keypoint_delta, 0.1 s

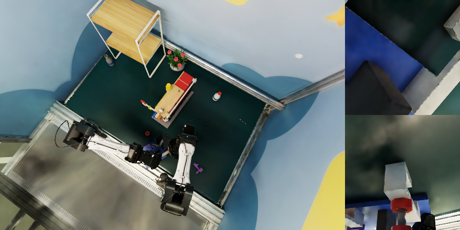R -8 941 -9, -45 88 -15, 32 1 -95, 14. L -73 987 -63, 48 86 -17, 84 -51 -18, 0. Camera 1007, 1 98 21, 100 -1 0

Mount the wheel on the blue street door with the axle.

R500488500501497485492497511 L499504501495504503494503503
